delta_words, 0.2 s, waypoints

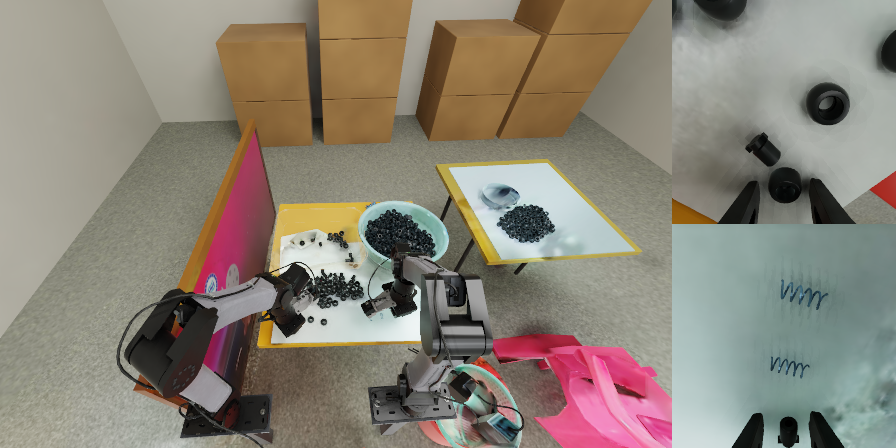R 176 815 382, -3 100 -3, -34 2 94, 31. L -137 814 333, 6 100 5, 68 -1 -73, 35. Camera 831, 0 74 68, 100 0 0

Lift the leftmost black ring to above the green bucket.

R away 2 tipaway 0 open 1 L right 4 away 4 tipaway 1 tipright 1 close 1
